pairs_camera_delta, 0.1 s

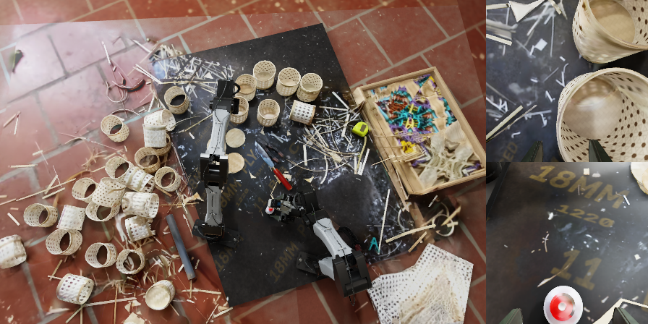R 130 193 1346, -75 2 66, 20 -95 25, 67. L -63 -250 1417, 5 -18 98, 99 11 -3, 35. Camera 1423, 0 -26 -96

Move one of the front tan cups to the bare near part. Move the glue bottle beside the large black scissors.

R: position x=-1 y=+9 z=+22 rotation rx=-3.3 ry=+6.8 rz=+6.1 grip=-1 | L: position x=-1 y=-8 z=+26 rotation rx=+0.5 ry=+0.3 rz=-0.1 grip=-1
